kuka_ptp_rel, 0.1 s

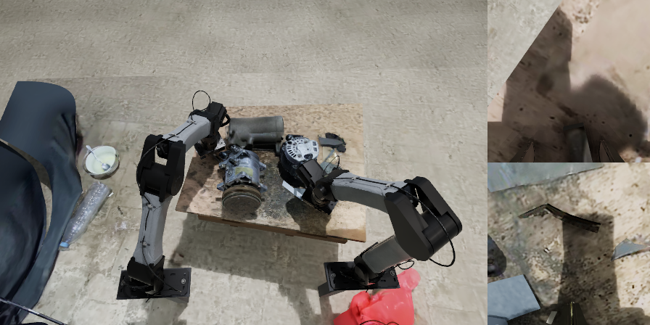R joints 30 90 41 -34 15 67, 241 -219 14, 23 -16 -96, -60 -80 -1, 3. L joints -21 134 105 -53 -9 -47, 457 160 14, 18 9 -98, 45 -89 0, 50. Camera -122 48 901, 51 -2 -86, -4 -100 0

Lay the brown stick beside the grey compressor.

R: GRIP(1.1)
L: GRIP(39.2)
